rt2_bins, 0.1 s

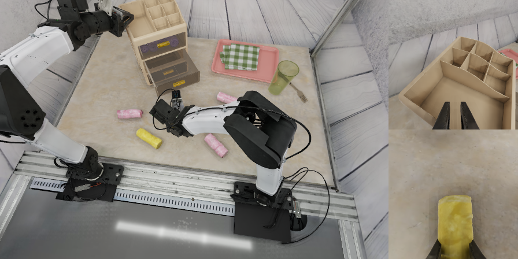R 252 28 26, 57 12 -81, 25 -97 3, 27. L 486 230 291, 83 -44 -35, -48 -88 -2, 13. Camera -102 -77 708, 42 6 -91, 14 -99 0

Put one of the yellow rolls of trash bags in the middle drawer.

0 127 128 152 128 129 136 198 128 128 128 128 128 128 222
